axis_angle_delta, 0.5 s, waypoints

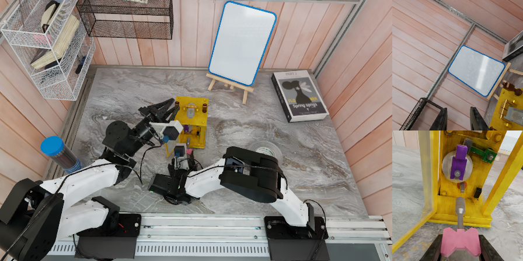R 252 60 48, 96 -12 -23, -8 -98 18, 35. L 290 99 288, 69 -69 20, -22 -47 -86, 25. Camera -151 41 839, 54 -2 -84, 1 -100 2

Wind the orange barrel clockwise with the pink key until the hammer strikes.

right position: -0.1 0.1 0.3; rotation: 0.91 0.31 0.27 1.7; gripper: 0.0
left rotation: -0.28 0.15 0.95 0.2; gripper: 2.6
